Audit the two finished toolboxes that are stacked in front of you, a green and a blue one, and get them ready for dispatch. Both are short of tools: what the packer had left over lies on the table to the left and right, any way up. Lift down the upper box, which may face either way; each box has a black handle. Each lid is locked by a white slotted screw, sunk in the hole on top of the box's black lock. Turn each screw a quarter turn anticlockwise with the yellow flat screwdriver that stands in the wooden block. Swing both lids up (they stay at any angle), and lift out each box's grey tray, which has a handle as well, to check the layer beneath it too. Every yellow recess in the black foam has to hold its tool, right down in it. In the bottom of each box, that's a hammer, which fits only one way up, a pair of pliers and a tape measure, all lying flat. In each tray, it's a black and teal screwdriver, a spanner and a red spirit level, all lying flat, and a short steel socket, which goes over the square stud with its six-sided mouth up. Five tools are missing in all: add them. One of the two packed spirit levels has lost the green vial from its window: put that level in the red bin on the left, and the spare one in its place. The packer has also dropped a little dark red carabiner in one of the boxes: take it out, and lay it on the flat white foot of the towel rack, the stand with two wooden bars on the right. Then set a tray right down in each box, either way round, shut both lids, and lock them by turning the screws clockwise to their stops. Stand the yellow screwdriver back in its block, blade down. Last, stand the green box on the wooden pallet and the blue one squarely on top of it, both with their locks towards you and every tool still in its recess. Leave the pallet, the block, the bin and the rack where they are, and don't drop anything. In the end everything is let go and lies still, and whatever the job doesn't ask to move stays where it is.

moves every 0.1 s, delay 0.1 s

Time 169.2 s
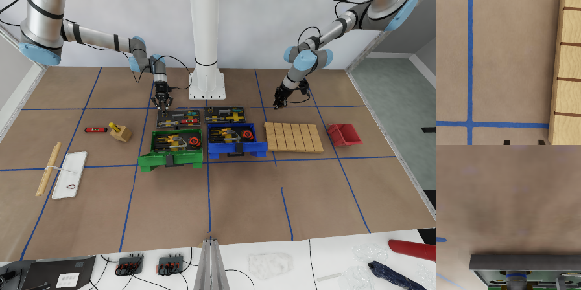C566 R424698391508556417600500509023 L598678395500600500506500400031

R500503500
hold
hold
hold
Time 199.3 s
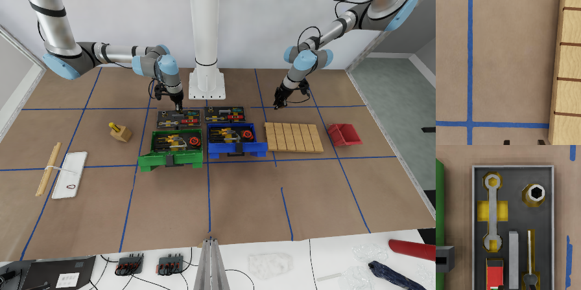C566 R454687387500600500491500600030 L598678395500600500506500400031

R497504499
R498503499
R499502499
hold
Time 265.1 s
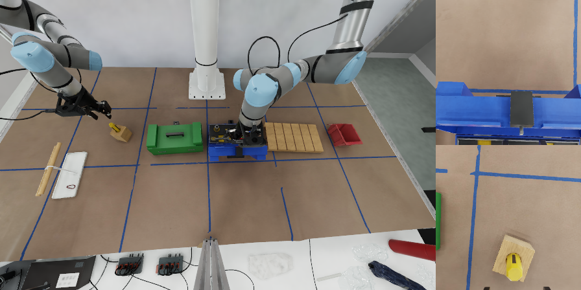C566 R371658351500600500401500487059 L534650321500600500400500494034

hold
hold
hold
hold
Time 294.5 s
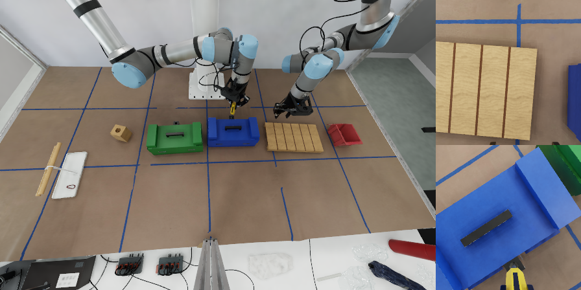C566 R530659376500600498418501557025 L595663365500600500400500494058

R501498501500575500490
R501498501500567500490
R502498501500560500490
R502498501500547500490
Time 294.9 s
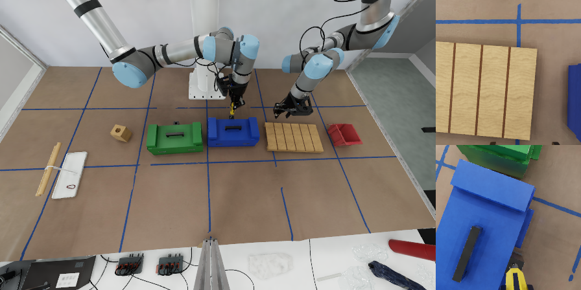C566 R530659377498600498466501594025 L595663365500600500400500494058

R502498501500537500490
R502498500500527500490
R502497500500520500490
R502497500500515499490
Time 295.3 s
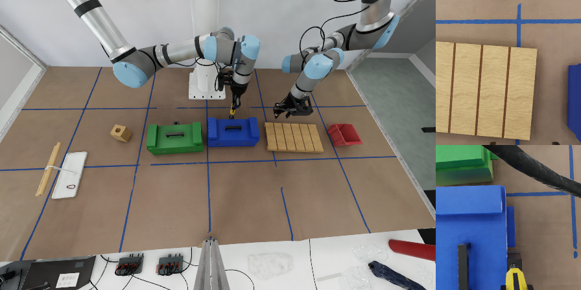C566 R530659377497600499500501600025 L595663365500600500400500494058

R502497500499511499490
R502497500500509499490
R502497499500508499490
R502497499500507499490
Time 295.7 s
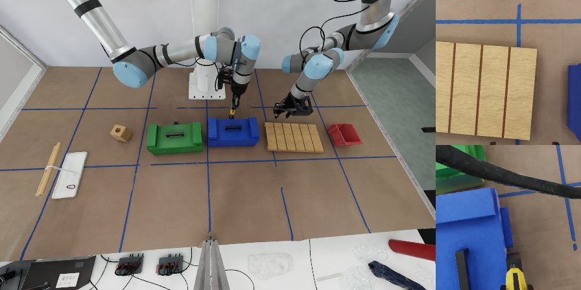C566 R530659377497600499511501599025 L595663365500600500400500494058

R502497499500506499490
R501497499500506500490
R501497499500505500490
R500500500500500500490
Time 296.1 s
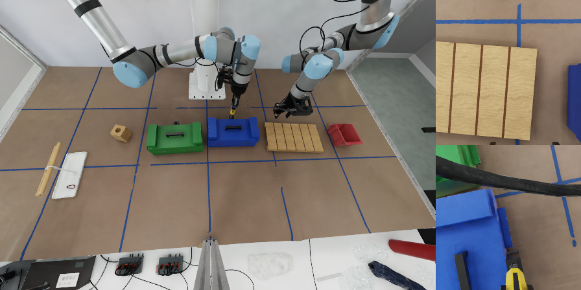C566 R530659377497600499516501599025 L595663365500600500400500494058

R500500500500500500490
hold
hold
R500500500500495500490
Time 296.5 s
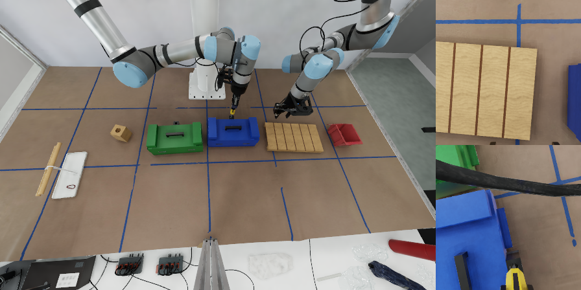C566 R530659377497600499517501599025 L595663365500600500400500494058

R500500500500490500490
R500494500500490500490
R500489500500492500490
R500480500500495500490
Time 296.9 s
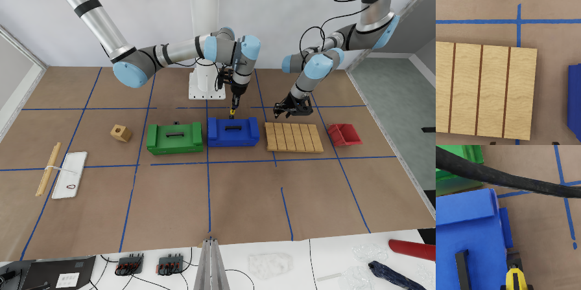C566 R530659377497600499510501599025 L595663365500600500400500494058

R501472500
R495464498500496499490
R488460497500495499490
R465461494500488499490
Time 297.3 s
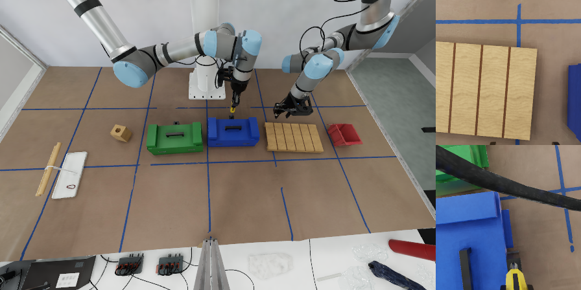C566 R529654377497600499507501600025 L595663365500600500400500494058

R444464491500481499490
R422473487500475499490
R408481485500471499490
R399488484500469500490
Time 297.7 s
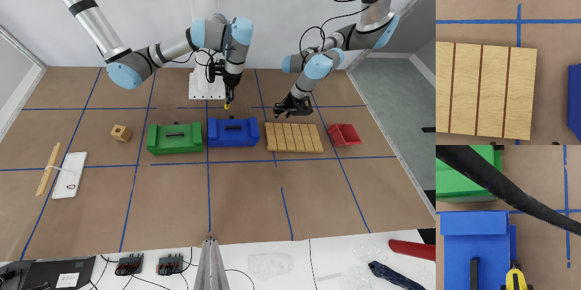C566 R518646375498600499494501600025 L595663365500600500400500494058

R395492484500468500490
R393495484500467500490
R392496484500467500490
R392497484500467499490
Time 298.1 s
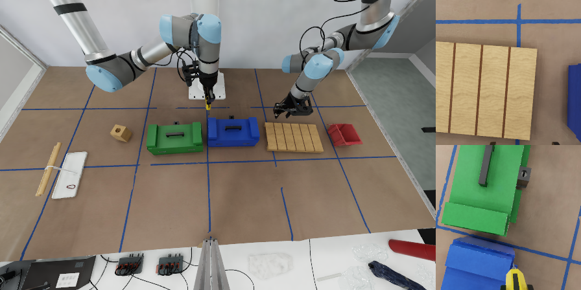C566 R493644371498600498468501595025 L595663365500600500400500494058

R392497484500467499490
R392497484500467499490
R392497484500467499490
R392497484500466500490
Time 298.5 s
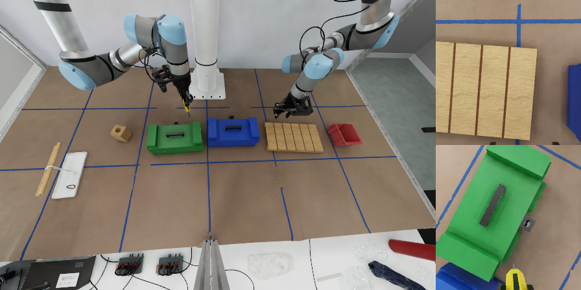C566 R467644366499600498443501582025 L595663365500600500400500494058

R392496484500466500490
R392496484499466500490
R393496484499467500490
R393497484499467499490
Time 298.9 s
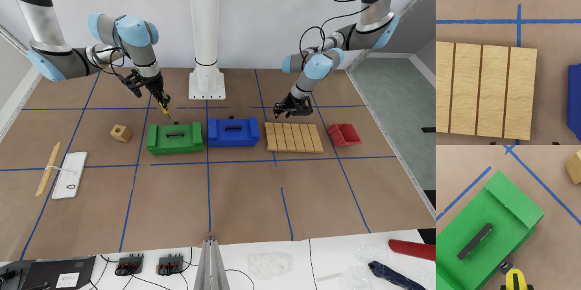C566 R440644362499600498422500563025 L595663365500600500400500494058

R393497484499467499490
R393497485500467500490
R393497485500467500490
R393499485499466500490
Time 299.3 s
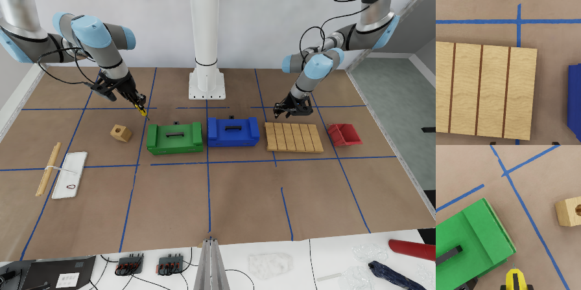C566 R414644358499600497408501539025 L595663365500600500400500494058

R393502485499466500490
R399512485499467499490
R404522486499467500490
R423532489500473500490
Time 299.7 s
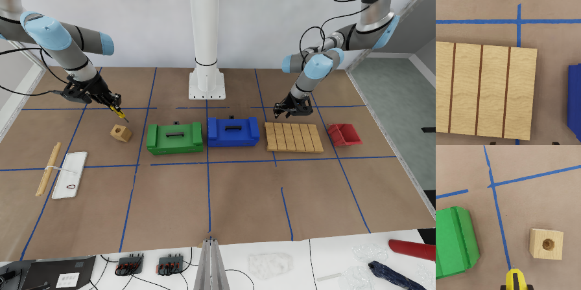C566 R389645354500600497401501512025 L595663365500600500400500494058

R440537492500478500490
R461536495500486500490
R477533497500491500490
R488527498499496500490
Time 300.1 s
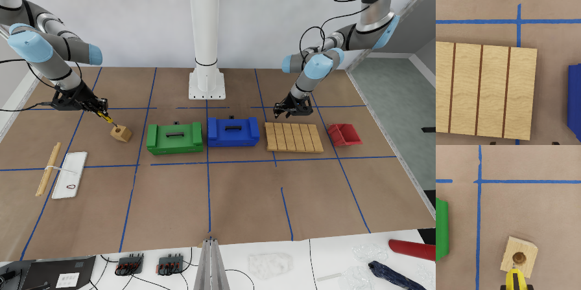C566 R373653351501600497400500492025 L595663365500600500400500494058

R495522499
R498515499
R499509499
R500505499
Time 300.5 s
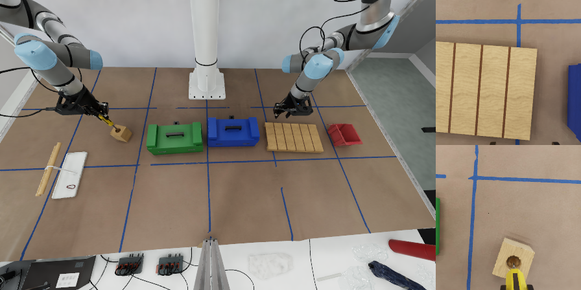C566 R371659351501600496401500490025 L595663365500600500400500494058

R500502500
hold
hold
hold
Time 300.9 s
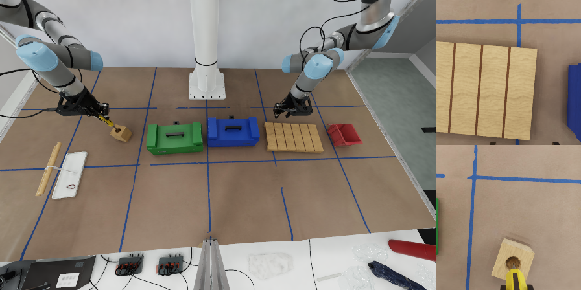C566 R370660351501600496401500490025 L595663365500600500400500494058

R502502499499500499490
R502503499498500498490
R502504499
R501504499
R500504500
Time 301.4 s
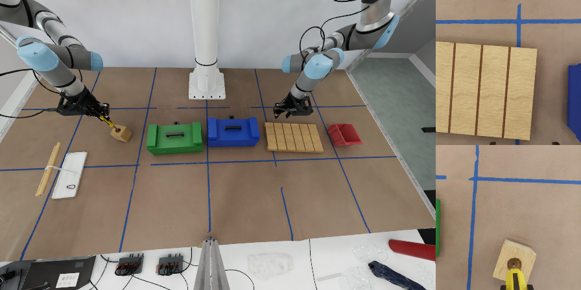C566 R371660351502600495401501490025 L595663365500600500400500494058

R500504500
R500504500
R500504500
R500504500
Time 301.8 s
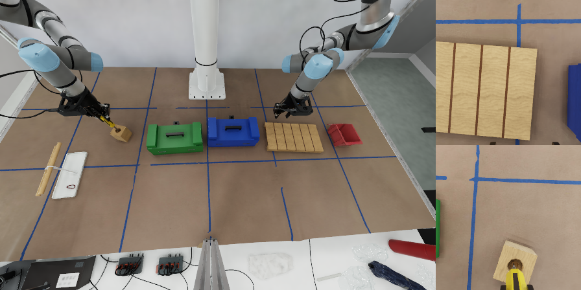C566 R371661351502600494401502490025 L595663365500600500400500494058

R500504500
R500504500
R500504500
R500505500
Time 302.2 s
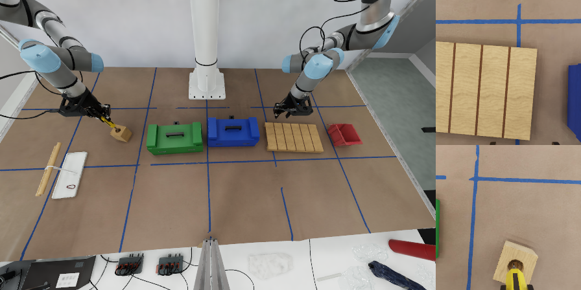C566 R371662351502600494401502490025 L595663365500600500400500494058

R500505500
R499506500
R499506500
R499508500
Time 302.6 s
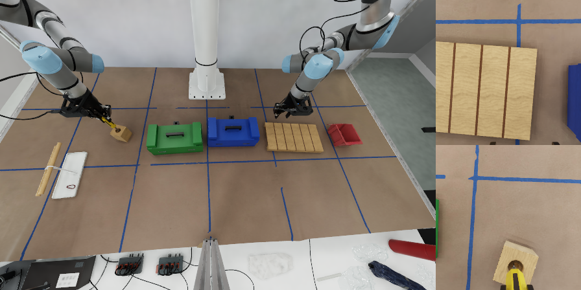C566 R371664351502600494401502490025 L595663365500600500400500494058

R500509500
R500512500
R500513500
R500511500
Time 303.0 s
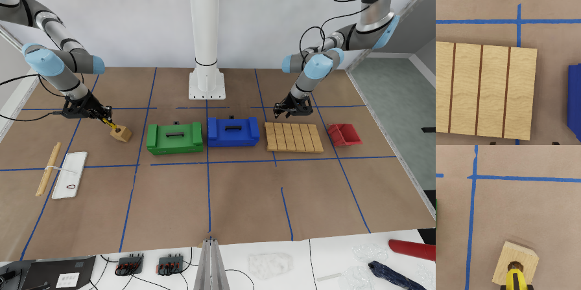C566 R371666351502600494401502490025 L595663365500600500400500494058

R500512500
R500513500
R500510500
R500511500
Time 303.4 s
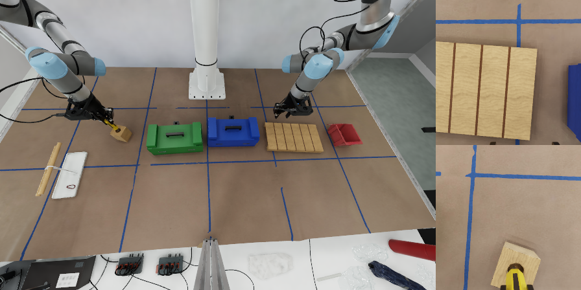C566 R371669351502600494401502490025 L595663365500600500400500494058

R500512500
R500510500
R500511500
R500512500
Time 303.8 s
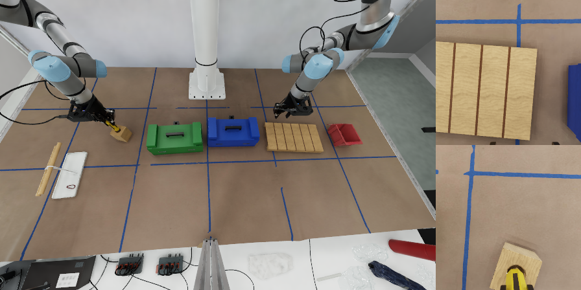C566 R371671351502600494401502490025 L595663365500600500400500494058

R500510500
R500511500
R500512500
R500510500
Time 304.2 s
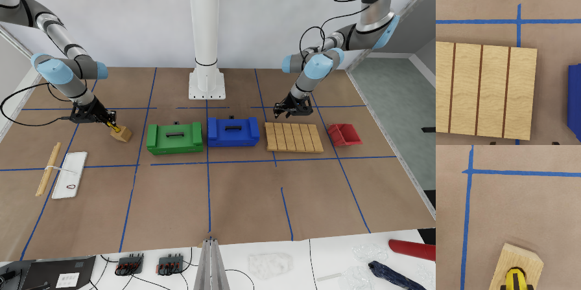C566 R371674351502600494401502490025 L595663365500600500400500494058

R500509500
R500508500
R500506500
R500504500
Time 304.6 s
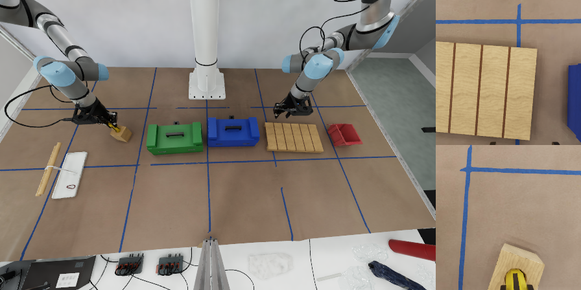C566 R371676351502600494401502490025 L595663365500600500400500494058

R500502500
hold
hold
hold
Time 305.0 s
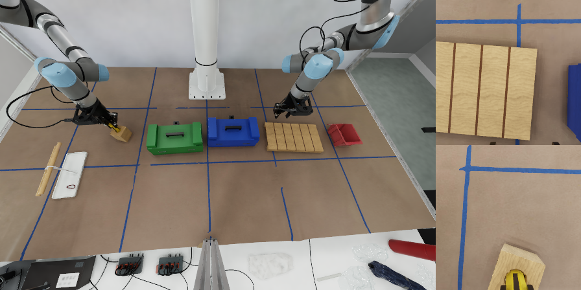C566 R371677351502600494401502490025 L595663365500600500400500494058

hold
R500500499500500500524 L484500498499495500488
R500500499500500500524 L469501496499490500488
R500493499500500500524 L443501492500482500488
R500485500500500500524 L422502489500476500490
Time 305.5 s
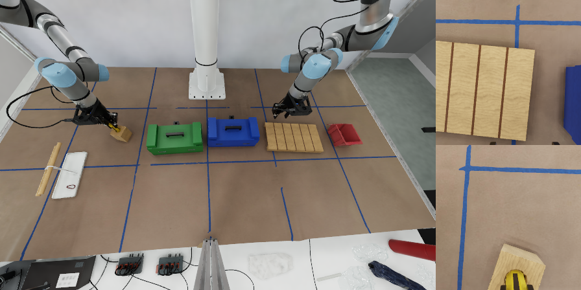C566 R371677351502600495401502490025 L590663364500600500401500489051

R500474500500500500523 L407503486500471500495
R501465500500499500506 L396503485500468500500
R501454496 L391503485500466500500
R501445492 L388503485500465500500
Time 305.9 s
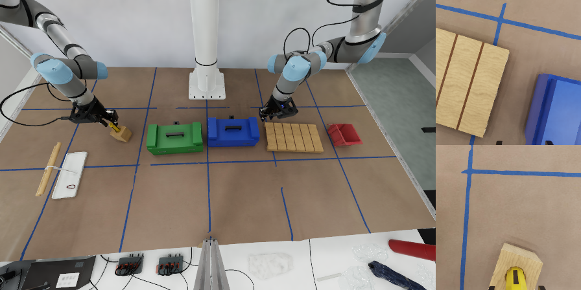C566 R371672351502600495401502490048 L571663361500600500405500468046

R501434483 L387502485500465500500
R502425475 L387502485500465500500
R501431475 L386502485500465500500
R501438476 L386502485500465500500
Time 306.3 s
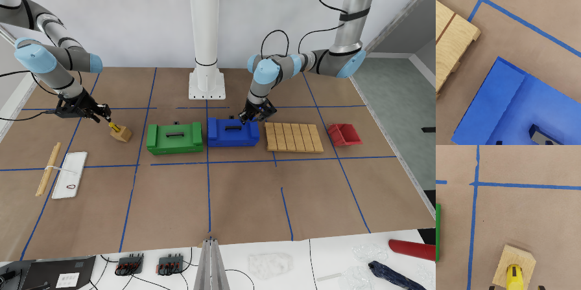C566 R371658347502600495401501489048 L544664357500600500418500442046

R501456483 L386502484500464500500
R501472490 L386502484500464500500
R501484495 L386502484500464500500
R501492498 L386502485500465500500
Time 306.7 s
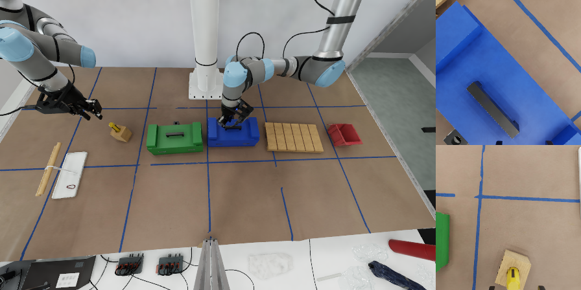C566 R371646342502600495401501489048 L517665353500600500439500421046

R500496499 L386502485500465500500
R500498499 L386502485500465500500
R500498500 L386502485500465500500
L385501485500465500500
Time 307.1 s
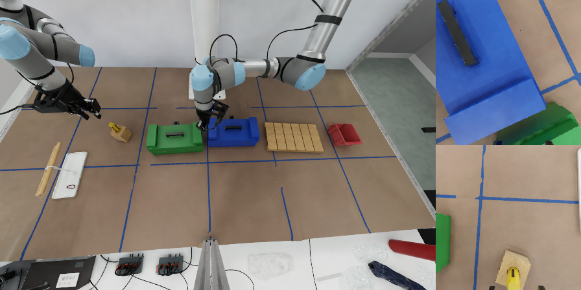C566 R371645342502600495401502489048 L490666348500600500465500406046

L388501485500465500500
L390501486500466500500
L408503488500471500500
L425505491500477500500
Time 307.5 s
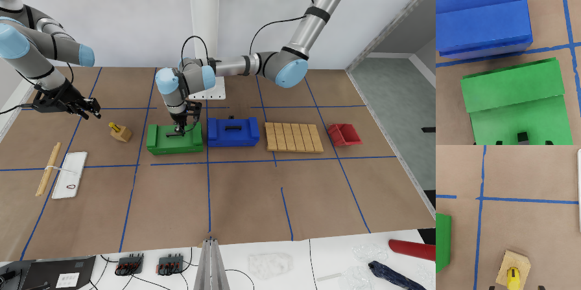C566 R371644342502600495401502489048 L463667344501600500493500400046

L449509495500484500500
L469513497500491500500
L483511499500495500500
L491509500
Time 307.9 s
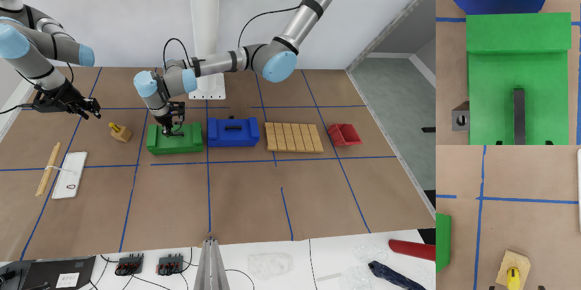C566 R371644342502600495401502489048 L449669342501600500509500400046

L495505501
L497502501
L498501501
L498500501
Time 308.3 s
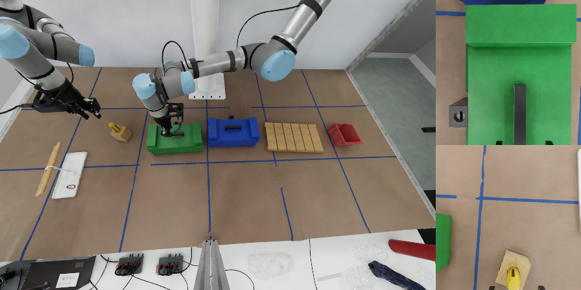C566 R371644342502600495401502489048 L448670342501600500510500401046

L498500501
hold
hold
hold
hold
